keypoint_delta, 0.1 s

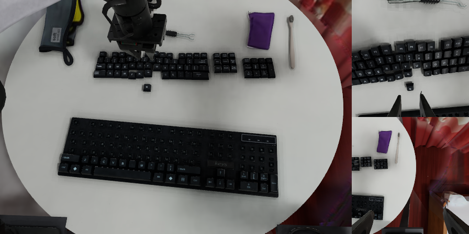R 349 240 243, -1 89 46, 100 3 -4, 92. L -73 457 357, 6 100 6, 99 -6 -15, 23. Camera 535, -2 91 42, 100 2 0

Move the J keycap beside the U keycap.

R500500500 L511518506491504498481500489
